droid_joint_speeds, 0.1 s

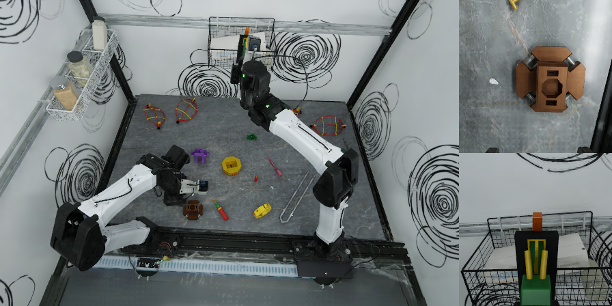R joints 42 108 109 1 38 5, 482 -7 453, 100 8 3, 8 -99 -10, 18. L joints -28 63 43 -63 8 56, 145 198 103, 4 -18 -98, -99 -10 -2, 53. Camera -197 24 930, 55 1 -84, 4 -100 1

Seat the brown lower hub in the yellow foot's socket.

[0.01, 0.01, -0.01, 0.04, 0.03, 0.00, 1.00, -0.01, 0.02, 0.01, -0.01, 0.00, -0.02, 0.41]
